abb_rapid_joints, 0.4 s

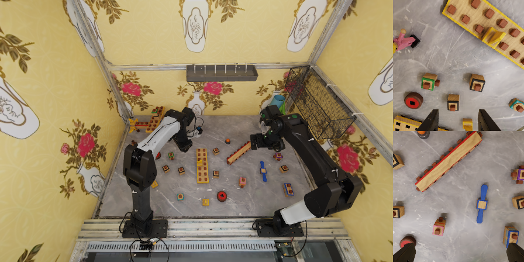R joints 13 86 90 -79 3 13, 299 -244 240, 26 0 -97, 0 -100 0, 88. L joints -27 111 105 -78 -1 31, 349 136 171, 8 -2 -100, -84 -54 -6, 39. Camera -141 58 882, 65 1 -76, 0 -100 -2
T_ROB_R: MoveAbsJ [13.2,86.3,90.3,-79.2,3.0,13.0], vmax, fine, tool0;
T_ROB_R: g_MoveTo 88.4;
T_ROB_L: MoveAbsJ [-26.6,111.1,104.7,-78.3,-0.8,31.3], vmax, fine, tool0;
T_ROB_L: g_MoveTo 38.8;

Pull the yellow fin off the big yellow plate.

T_ROB_L: MoveAbsJ [-33.9,119.7,109.7,-77.7,-0.6,44.3], vmax, fine, tool0;
T_ROB_L: g_MoveTo 37.7;
